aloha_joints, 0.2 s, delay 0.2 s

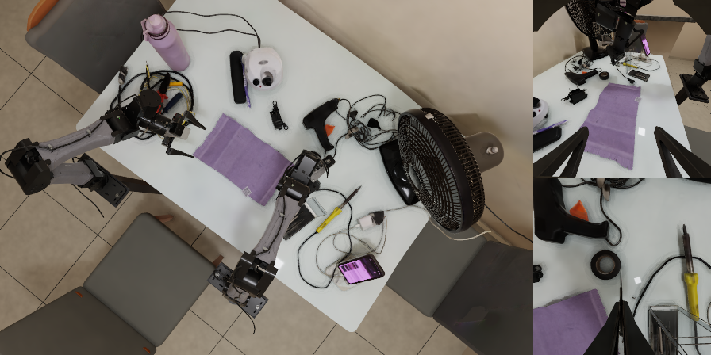R joints 11 113 91 -47 12 25, 453 -256 98, 36 -12 -92, -29 -96 1, 6. L joints -16 82 50 -4 53 29, 313 81 194, 24 -90 -37, -96 -27 2, 91. Camera 296 -205 1320, 6 4 -100, 62 -79 0
[-0.284, 1.430, 0.871, -0.068, 0.920, 0.513, 0.99, 0.184, 1.973, 1.581, -0.820, 0.203, 0.435, 0.06]

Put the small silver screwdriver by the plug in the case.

[-0.284, 1.430, 0.871, -0.068, 0.920, 0.513, 1.00, 0.260, 1.483, 0.982, -0.634, 0.224, 0.444, 0.01]
